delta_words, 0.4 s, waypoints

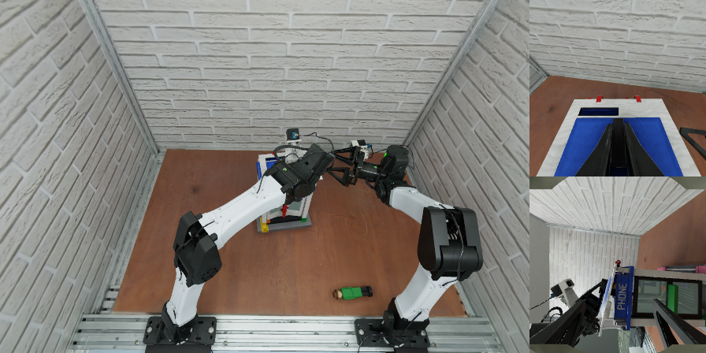R 226 637 565, -93 5 36, 9 99 9, 88. L 80 600 541, -10 47 88, 99 -3 13, 14. Camera 897, 1 78 62, 100 -1 0

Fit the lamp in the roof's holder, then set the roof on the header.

R right 0 tipaway 0 open 1 L right 11 down 2 near 1 ccw 1 tipleft 1 close 13
